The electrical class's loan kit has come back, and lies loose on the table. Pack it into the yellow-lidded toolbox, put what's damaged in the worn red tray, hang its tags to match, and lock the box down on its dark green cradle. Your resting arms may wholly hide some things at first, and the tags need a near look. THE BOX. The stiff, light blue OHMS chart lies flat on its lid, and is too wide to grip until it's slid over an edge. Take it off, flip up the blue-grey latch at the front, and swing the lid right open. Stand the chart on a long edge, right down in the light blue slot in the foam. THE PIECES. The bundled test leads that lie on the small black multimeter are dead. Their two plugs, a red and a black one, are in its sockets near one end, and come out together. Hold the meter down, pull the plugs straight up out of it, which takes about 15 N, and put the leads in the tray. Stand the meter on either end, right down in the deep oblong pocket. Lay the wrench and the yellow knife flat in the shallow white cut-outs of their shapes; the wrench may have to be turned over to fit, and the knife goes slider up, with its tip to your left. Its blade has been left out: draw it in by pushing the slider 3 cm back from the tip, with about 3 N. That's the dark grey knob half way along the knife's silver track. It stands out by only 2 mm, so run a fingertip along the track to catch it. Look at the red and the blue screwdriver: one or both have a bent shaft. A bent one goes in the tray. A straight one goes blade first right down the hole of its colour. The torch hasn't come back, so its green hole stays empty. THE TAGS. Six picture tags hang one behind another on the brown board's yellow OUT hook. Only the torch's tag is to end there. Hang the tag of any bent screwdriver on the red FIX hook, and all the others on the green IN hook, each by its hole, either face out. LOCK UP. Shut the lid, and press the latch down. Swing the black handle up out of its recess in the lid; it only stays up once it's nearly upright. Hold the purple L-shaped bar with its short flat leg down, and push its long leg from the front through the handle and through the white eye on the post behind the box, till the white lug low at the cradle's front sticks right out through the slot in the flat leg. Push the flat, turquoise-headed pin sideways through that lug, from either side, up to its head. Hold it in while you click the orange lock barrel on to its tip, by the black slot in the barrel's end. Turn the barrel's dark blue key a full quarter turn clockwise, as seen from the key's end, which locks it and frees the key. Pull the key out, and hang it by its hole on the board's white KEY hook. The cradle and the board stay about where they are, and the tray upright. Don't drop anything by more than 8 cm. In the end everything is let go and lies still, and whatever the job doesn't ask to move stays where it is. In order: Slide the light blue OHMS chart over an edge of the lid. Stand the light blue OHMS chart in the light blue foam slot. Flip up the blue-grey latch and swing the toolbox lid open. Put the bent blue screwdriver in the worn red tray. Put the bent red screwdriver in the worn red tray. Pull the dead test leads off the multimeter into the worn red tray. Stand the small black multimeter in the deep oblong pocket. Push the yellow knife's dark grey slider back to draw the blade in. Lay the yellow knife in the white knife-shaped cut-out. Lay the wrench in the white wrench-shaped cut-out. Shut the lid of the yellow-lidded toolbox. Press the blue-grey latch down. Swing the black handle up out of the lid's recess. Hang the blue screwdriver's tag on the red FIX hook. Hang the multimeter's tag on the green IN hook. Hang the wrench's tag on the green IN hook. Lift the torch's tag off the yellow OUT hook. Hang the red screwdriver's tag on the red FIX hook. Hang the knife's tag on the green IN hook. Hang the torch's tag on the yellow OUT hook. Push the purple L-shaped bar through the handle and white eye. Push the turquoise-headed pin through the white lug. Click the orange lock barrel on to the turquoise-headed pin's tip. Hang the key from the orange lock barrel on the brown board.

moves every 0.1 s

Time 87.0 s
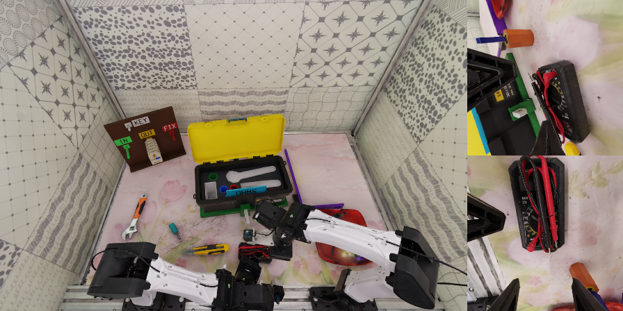C551 R531703307491600503514498599056 L513706299536563569469578446000

R484502503500493502500
R484503503499493501500
R486502502499494501500
R489501500499495502500
R492500499500495502500
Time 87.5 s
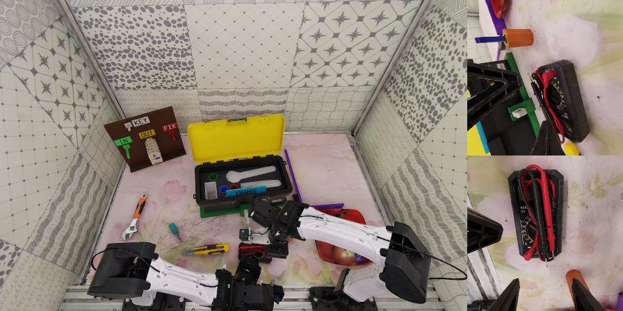C551 R529704309491600503510498599056 L513706299536563569468578446000

R493500498500496502500
R493500498500496501500
R494500498499496501500
R495500499499497501500
R496500500
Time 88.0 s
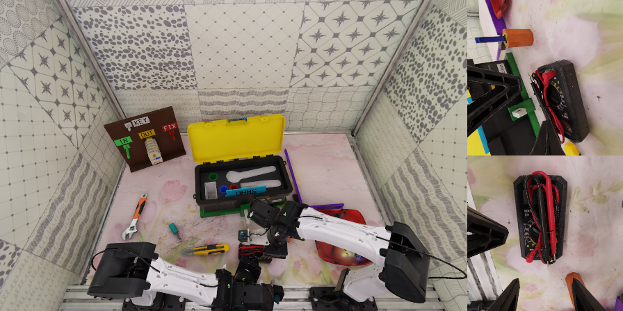C551 R527704308490599502507498600056 L513706299536563569468578446000

R498501500
hold
hold
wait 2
R499510499 L503509504
R498518498 L505515508
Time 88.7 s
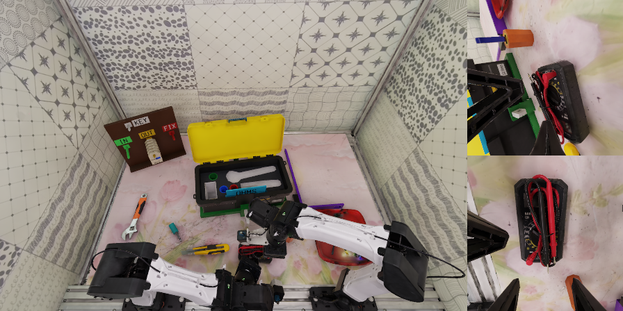C551 R526705308489599502506498600056 L513707299537562569469578446000

R499520497 L506517507500500501500
R502523496 L506518508
R503520497 L506516505
R503519497 L505515505
R503517497 L504514504
